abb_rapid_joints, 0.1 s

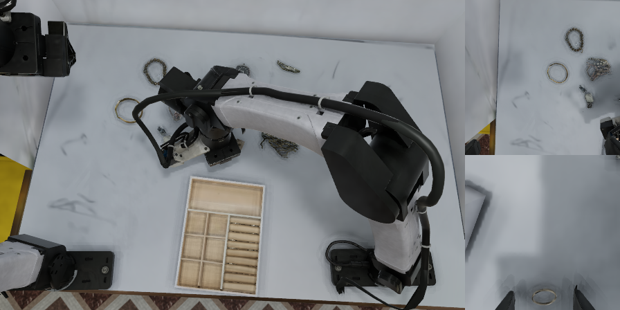R joints 54 123 90 -57 1 -59, 238 12 18, 1 0 -100, 92 38 1, 42. L joints -16 79 99 -86 -6 -13, 272 254 307, 44 0 -90, -1 -100 0, 92. Camera -1 2 702, 32 -3 -95, -1 -100 3
T_ROB_R: MoveAbsJ [53.7,122.9,89.6,-56.9,1.0,-58.7], vmax, fine, tool0;
T_ROB_R: g_MoveTo 41.9;
T_ROB_L: MoveAbsJ [-15.6,78.7,99.4,-85.8,-6.2,-13.3], vmax, fine, tool0;
T_ROB_L: g_MoveTo 91.8;

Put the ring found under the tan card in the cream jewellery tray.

T_ROB_R: MoveAbsJ [52.9,122.9,87.6,-56.2,0.7,-58.7], vmax, fine, tool0;
T_ROB_R: g_MoveTo 42.3;
